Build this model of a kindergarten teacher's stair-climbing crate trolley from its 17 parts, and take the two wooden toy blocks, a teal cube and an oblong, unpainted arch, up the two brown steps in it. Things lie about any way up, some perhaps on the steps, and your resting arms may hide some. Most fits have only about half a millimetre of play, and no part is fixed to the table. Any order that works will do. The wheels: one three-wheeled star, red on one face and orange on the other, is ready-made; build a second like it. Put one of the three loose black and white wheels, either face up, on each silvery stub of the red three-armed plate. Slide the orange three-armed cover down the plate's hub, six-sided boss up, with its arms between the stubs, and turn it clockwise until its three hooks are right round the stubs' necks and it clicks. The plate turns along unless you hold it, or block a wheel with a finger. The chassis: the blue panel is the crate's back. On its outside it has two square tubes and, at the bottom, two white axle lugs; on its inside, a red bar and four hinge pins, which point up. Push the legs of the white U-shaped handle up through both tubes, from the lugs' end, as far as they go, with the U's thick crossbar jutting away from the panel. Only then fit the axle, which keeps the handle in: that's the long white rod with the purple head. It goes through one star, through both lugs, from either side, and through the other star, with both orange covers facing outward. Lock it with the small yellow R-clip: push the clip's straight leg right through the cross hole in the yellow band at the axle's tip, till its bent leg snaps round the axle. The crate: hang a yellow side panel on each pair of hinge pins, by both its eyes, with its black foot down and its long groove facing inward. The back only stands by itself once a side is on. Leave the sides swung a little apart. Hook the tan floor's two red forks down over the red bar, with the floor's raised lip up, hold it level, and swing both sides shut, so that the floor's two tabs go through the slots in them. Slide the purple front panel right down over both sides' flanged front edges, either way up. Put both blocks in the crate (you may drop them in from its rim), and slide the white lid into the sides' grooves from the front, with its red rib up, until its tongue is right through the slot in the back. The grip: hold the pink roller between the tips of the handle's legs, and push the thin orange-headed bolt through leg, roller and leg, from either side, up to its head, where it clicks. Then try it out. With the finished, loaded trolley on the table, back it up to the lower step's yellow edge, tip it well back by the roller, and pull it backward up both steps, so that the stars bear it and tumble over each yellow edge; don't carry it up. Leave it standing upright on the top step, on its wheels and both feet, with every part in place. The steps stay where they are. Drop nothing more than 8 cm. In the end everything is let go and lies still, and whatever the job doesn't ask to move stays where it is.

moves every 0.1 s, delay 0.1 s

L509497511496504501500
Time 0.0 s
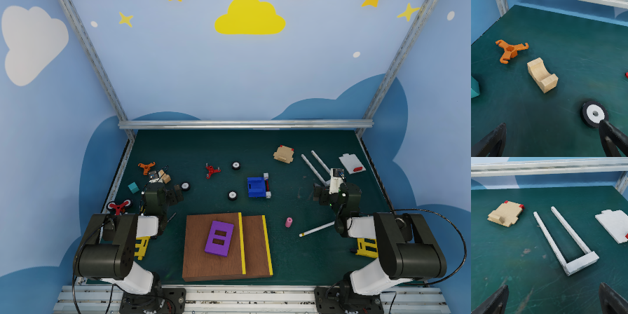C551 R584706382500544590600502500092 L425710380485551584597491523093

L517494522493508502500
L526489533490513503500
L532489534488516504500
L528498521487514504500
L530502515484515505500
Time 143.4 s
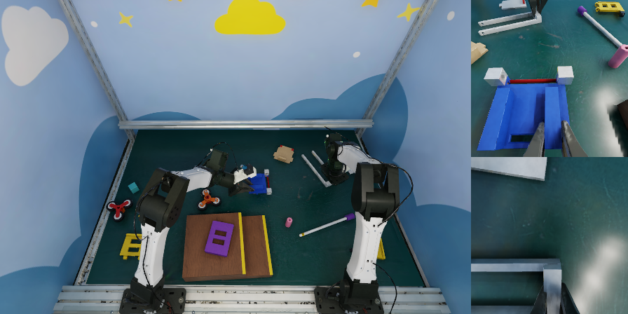C551 R599723394524597510541500409015 L512712381586551502502500400015

R502471500
R500477499
R500483497
R500486498
R500486500
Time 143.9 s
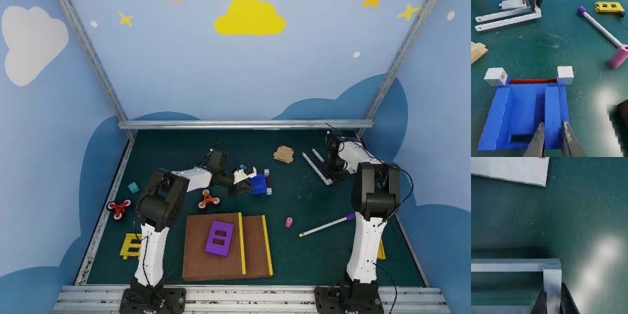C551 R599719394524597509541498409015 L512712381586551502502500400015

R500486501503499500490
R500487502503499500490
R501490502
R501497501
hold
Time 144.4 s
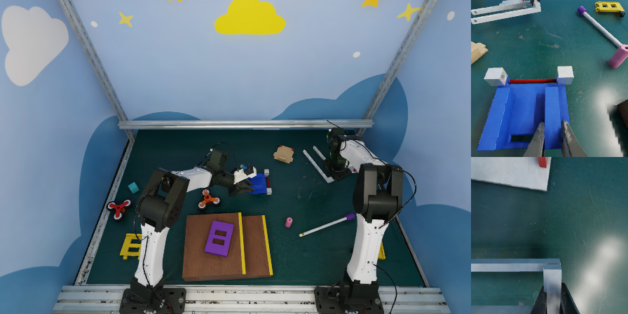C551 R599715395524596512541501409015 L512712381586551502502500400015

R500503500
R500503500
R500503500
R500503500
R500503500
R500503500
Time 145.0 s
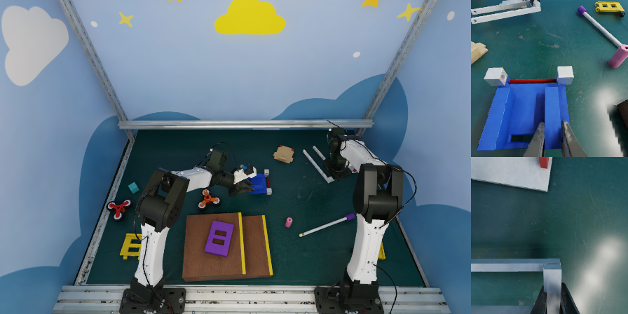C551 R599715395524596512542501409015 L512712381586551502502500400015

R500503500
R500503500
R498486498 L496488497
R495470497500498500490 L493475494500499500490
R490456485500495500490 L486464484500498499490
R485448473499492500490 L481451475501497498490
R480451462499489500490 L477449472502496497490
R474462458498486500490 L476455473503495497490
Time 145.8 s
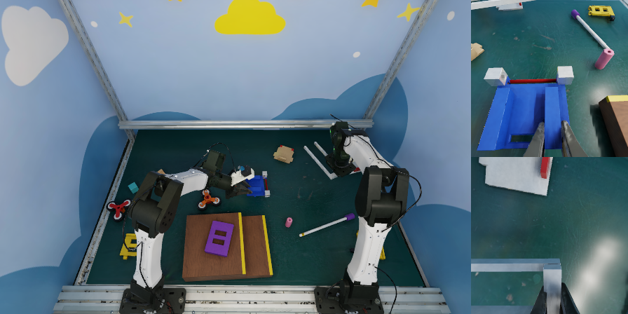C551 R598700391524596515546503411015 L508703374586551503504499400015

R473478455496484500490 L476466473501495497490
R473488459495483500490 L476476469500495497490
R474492464495482500490 L476479468501495497490
R475492470496482500490 L478479470502496497490
R475492472497481500490 L479480471504496496490
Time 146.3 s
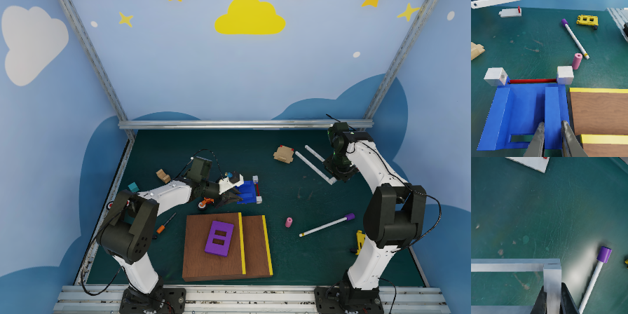C551 R588691378522596517562500422015 L498697359586550507509497400015

R476493473497480500490 L479483471505495496490
R478494474497481500490 L480488471504496496490
R477494474497479500490 L481492471503496496490
R475494473497476500490 L482494472504496496490
R472495471497474499490 L487495481504497496490
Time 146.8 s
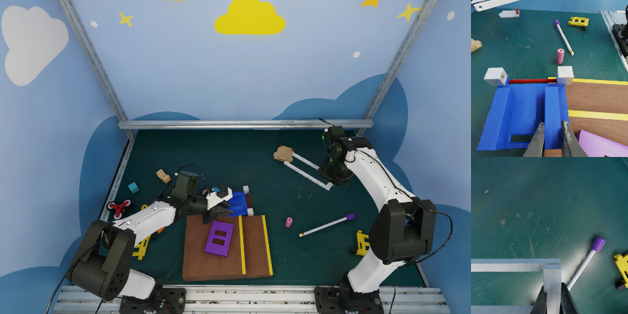C551 R581687370518596521579498439015 L490696345587548512514498401015

R472495471497473499490 L494492492504498497490
R473496472497472499490 L499490504504499497490
R475498473496472499490 L500491505503499498490
R475500475496472499490 L499492505503499498490
R475502477497472499490 L499492504503499498490
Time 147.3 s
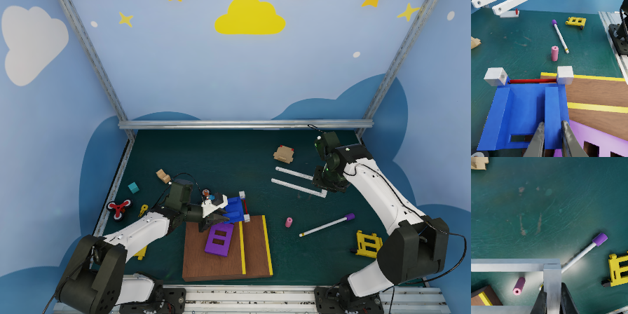C551 R571683362513596526595496469015 L488696343588547513515498401015

R474504481497472499490 L500492504503499498490
R474506485497472498490 L500493502
R469512498498473498490 L500496501
R466518507498474499490
R471518510499480500490
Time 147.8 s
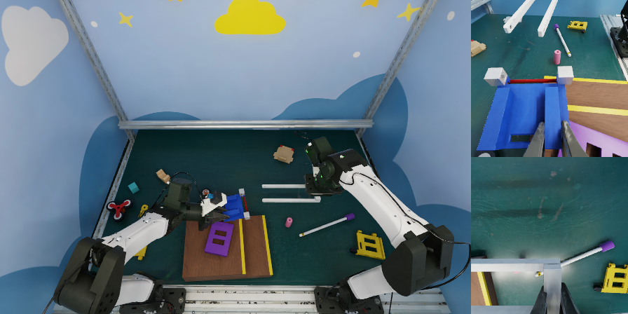C551 R561682359507596528600492502015 L488694344588544515516501401015

R470518511499486500490
R470514509500490501490
R469511507501493502490
R474507508501495502490
R477504507502497502490
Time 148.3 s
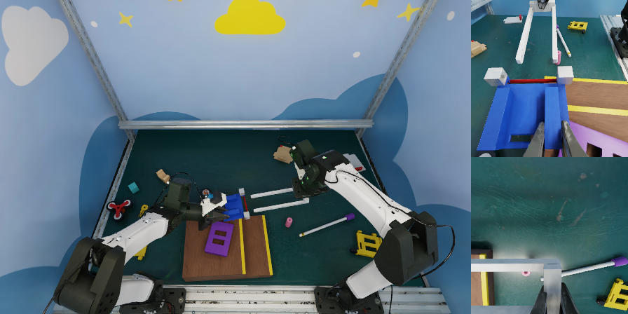C551 R553688360505597526598491516015 L488694344588544515516501401015

R479502506502499502490
R481503504
R484503504
R486503503
R484504502
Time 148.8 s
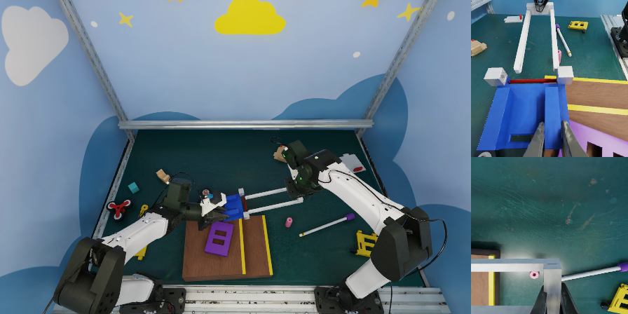C551 R549688361505596527598490518015 L488694344588545515517501401015

R481504501501501503490
R482504501501500503490
R487504501
R490503502
R491503502
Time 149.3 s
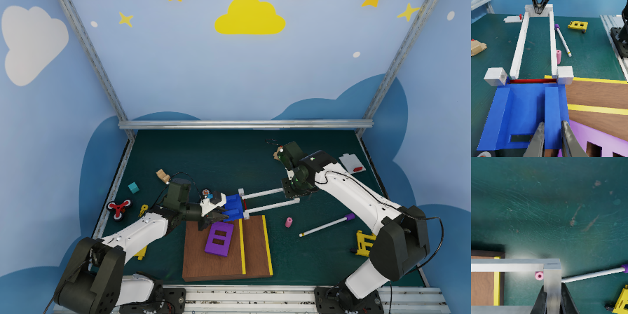C551 R546688361504596527598491518015 L488694344588544515517500401015

R491503502
R492503502
R493503502
R495502502
R496501501
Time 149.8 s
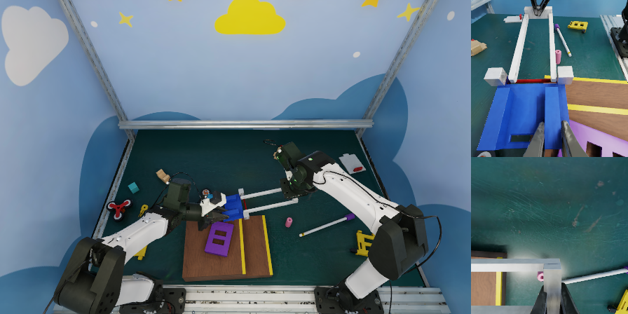C551 R545689361503596528598492517015 L488694344588544515517500401015

R498501500
hold
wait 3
R499501499
R497501500
R496502500
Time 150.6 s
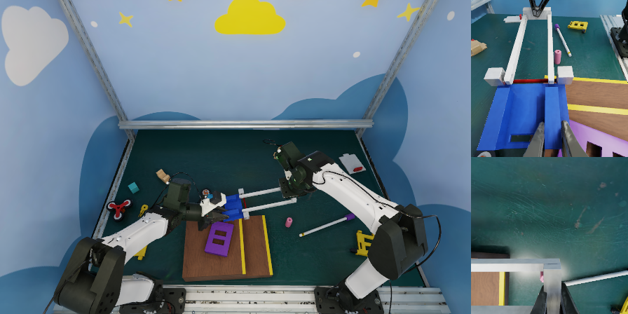C551 R544689362502596528598493517015 L488694344588544515517500401015

R496501500
R496500500500500501490
R496499501
R497499501
R498499501
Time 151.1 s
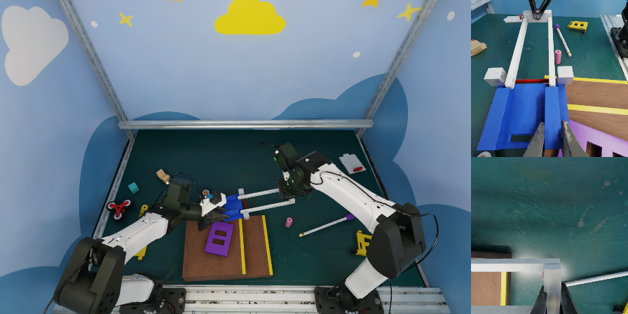C551 R542690361502596527598493518015 L488694344588544515517500401015

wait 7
R501499501
R499500500
R497500500
R496500499
R495500499
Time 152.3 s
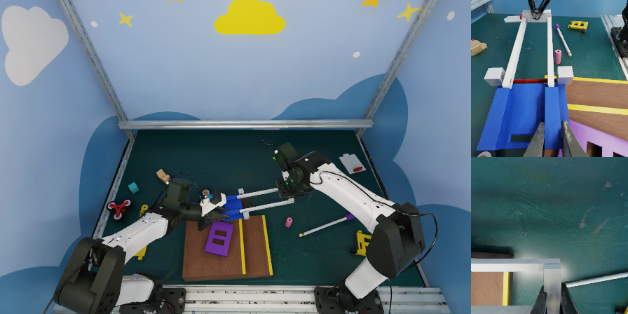C551 R541689362501596528598494518015 L488694344588545515517501401015

R496500499
R497500499
R497500498
R498500498
R498500499
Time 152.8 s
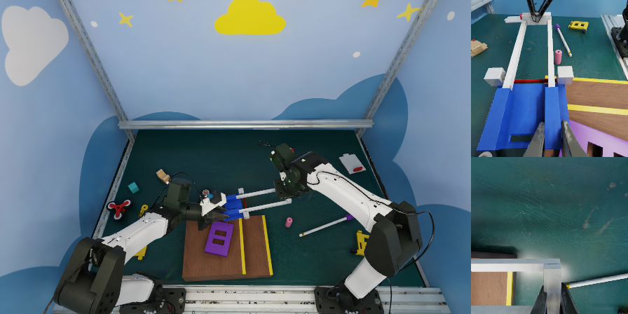C551 R539690361501596528598494518015 L488694344588545515517501401015

R498500499
R498499499
R498499499
hold
hold
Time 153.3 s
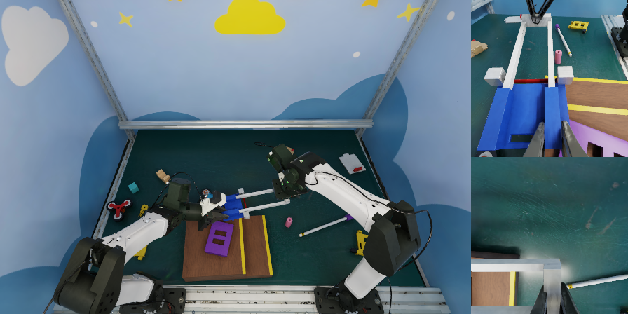C551 R538690361501596528598494518015 L488694344588544515517501401015

R502499499
R502499499
R502499499
R502499499
R502499499
R502499499
R502499500
R502499500
R502499500
hold
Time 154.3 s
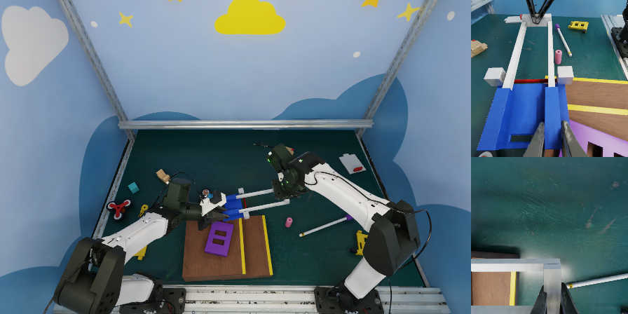C551 R538690361501596528598494517015 L488694344588544515517501401015

hold
R497500499
R493501499
R489501498
R486502497
R486504498
R484505498498499502490
R482505498498498503490 L501499498
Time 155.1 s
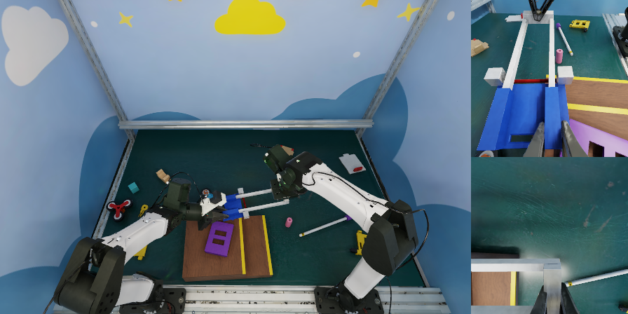C551 R537689360505596528598491515015 L488694344588545516517501402015

R480505498498498503490 L501499498
R480505497498498503490 L501498499
R477505497498498504490 L502498499
R477507496498498504490 L502498499
R477507497498498505490 L502499499
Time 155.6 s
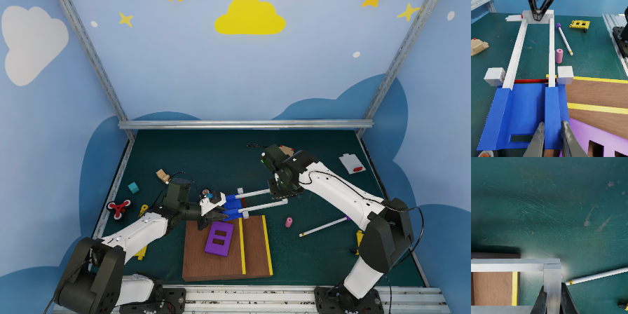C551 R536688360507596528598489515015 L487694344588545516518501402015

R478508497499498505490 L502499499
R478508498499498505490 L502499499
R478508497499498505490 L502499499
R478508497499498506490 L502499499
R477508497499498506490 L502499499
R477508498499498506490 L502499499
R478508498499498506490 L502499499
R478508498499498506490 L502499499
R478508498499498506490 L502499499
R478508498499498506490 L502499499
R478508498499498506490 L502499499
R478508498499498506490 L502499499
R500500500500500500490 L502499500
L502499500
L502499500
L502498500
R498500499500500501521 L502499500
R498500499500500501521 L502499500
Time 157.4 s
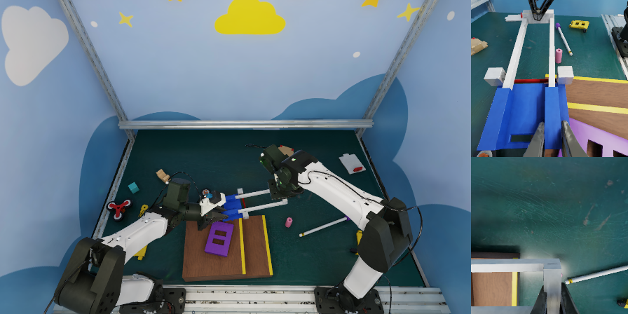C551 R536688360508596527598488515017 L487694344588545515517500402015

R498500500500500501517 L502499500
R502501501 L499499502
R505501501 L498499503
R505501501 L498499503
R504501500 L499499502
R504501500
R504501500
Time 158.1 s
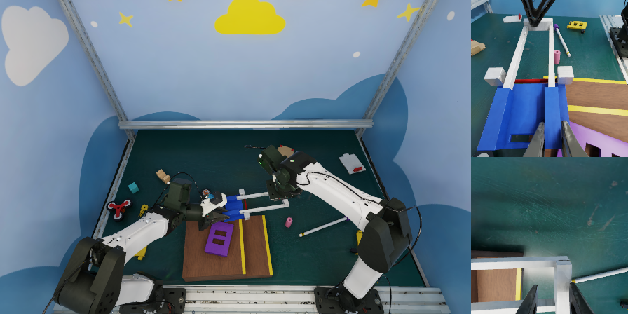C551 R534688360506596528598489516034 L488694343588545514516500401015

R503501500
R502496498
R501491496
R500482493
R499473491
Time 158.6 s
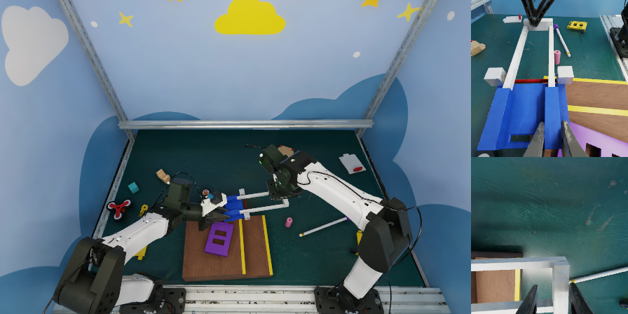C551 R535687360506596527598489515034 L488694343588545515516500401015

R512469489500503499500
R528471486499507499500
R539474484498509498500
R546481484499512498500 L498501501
R548489484498512498500 L497502501
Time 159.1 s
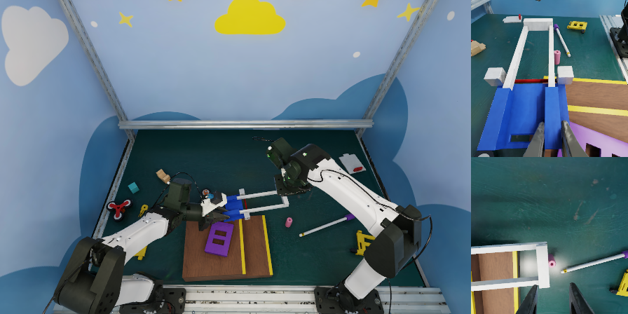C551 R541678358507596528599490509034 L488694343588545515516500401015

R542498484498510498500 L497502501499499501490
R528503487497507497500 L498501488
R513504490497503497500 L500501476
R504503493497500498500 L499502463
R504504494497500498500 L499504456
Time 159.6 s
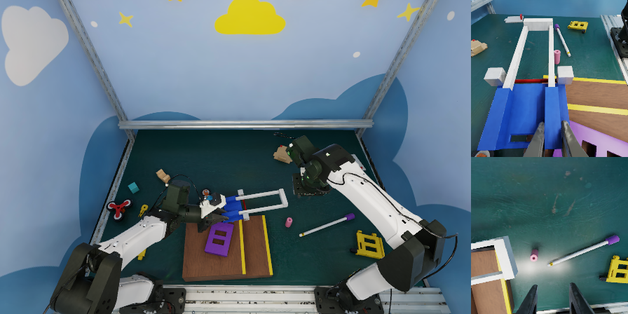C551 R553675355510596527600491498034 L488693341588544516517502402015

R504510492493498500500 L499506469
R504517489488496502500 L498508484496499502490
R503523487483493506500 L498510495495499502490
R500527486480490509500 L498511496495499502490
R496529484478488512500 L498510496495499502490
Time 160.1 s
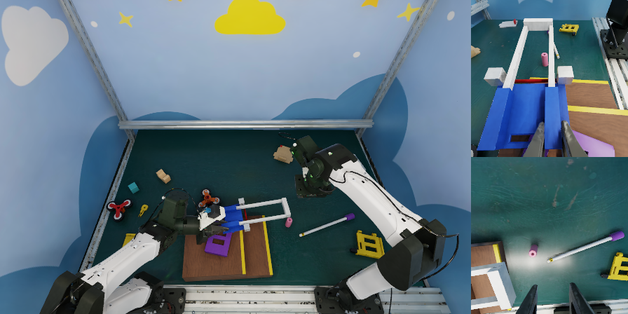C551 R554679353505598520600495499034 L488692332589543516516503401015

R493529483477486515500 L498509496496500502490
R491526482479486518500 L498508496497500502490
R490523482480487520500 L498507497498500502490
R488519482482487523500 L499505498
R486516484483488525500 L499502499
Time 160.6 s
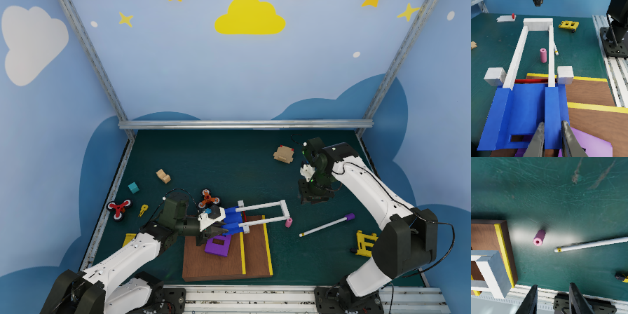C551 R554688350483599496598517509034 L487694331588545515517500401015

R485512486486490527500
R483509487488491528500
R482506489490492530500
R481503492492494531500
R482500496494496532494
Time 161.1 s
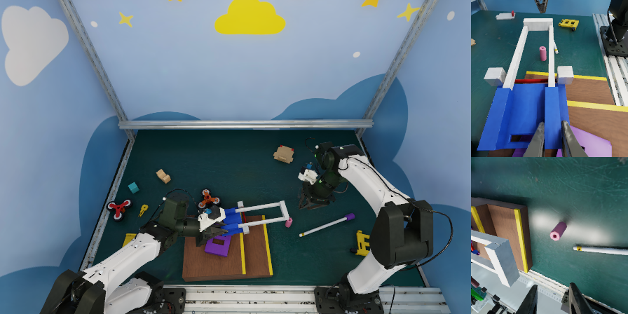C551 R552692348456588483588546510034 L487695331588545515517499402015

R481497498496497533494
R480494500499499533491
R480492501500500533494
R479492501501500527473
R480492501501500522476
